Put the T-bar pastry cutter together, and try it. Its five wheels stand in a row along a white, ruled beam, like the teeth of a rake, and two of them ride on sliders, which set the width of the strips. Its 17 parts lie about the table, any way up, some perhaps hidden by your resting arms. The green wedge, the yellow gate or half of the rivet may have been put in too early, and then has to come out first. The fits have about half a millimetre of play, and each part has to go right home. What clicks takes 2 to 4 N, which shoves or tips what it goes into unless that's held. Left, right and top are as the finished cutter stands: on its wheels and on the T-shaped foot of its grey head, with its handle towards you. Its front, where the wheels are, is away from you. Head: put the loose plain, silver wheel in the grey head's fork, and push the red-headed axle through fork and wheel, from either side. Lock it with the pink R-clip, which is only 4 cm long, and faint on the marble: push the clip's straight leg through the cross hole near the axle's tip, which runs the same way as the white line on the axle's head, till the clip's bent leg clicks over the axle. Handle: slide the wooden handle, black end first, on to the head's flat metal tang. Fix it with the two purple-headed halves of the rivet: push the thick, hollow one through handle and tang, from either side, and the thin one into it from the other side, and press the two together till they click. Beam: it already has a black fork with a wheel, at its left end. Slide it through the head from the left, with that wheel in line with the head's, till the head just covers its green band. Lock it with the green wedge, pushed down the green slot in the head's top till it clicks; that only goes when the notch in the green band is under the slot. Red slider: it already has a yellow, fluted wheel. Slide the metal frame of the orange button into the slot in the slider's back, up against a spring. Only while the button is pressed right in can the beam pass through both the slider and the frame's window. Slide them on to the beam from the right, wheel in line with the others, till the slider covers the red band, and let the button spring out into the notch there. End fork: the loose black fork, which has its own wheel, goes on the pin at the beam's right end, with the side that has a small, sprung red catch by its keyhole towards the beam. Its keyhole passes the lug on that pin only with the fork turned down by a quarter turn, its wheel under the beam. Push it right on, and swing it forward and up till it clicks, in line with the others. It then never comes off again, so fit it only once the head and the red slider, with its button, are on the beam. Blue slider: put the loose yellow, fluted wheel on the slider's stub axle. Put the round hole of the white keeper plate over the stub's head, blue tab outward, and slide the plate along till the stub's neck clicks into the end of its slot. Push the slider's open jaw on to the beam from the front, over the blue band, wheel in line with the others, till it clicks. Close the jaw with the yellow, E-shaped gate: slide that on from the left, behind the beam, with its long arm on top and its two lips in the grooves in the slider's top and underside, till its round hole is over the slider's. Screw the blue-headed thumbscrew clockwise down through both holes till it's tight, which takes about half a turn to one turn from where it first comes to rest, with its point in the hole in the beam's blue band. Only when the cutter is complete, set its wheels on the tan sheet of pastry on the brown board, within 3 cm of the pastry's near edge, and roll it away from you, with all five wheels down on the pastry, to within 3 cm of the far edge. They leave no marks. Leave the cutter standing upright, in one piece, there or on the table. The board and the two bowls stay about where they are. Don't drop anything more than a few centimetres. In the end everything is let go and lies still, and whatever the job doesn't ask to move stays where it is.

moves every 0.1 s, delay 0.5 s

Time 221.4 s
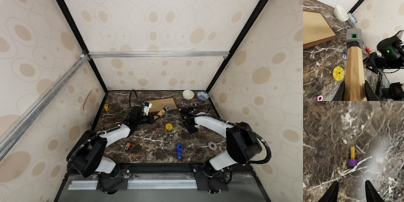C551 R578689328529595510537499407041 L514659341586532540549428451028

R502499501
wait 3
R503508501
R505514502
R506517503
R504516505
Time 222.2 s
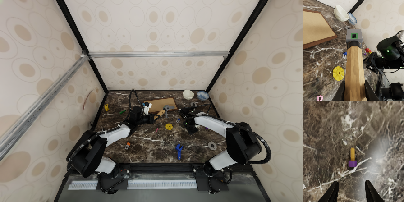C551 R579689328530595510536499407041 L514659341586532540549428451028

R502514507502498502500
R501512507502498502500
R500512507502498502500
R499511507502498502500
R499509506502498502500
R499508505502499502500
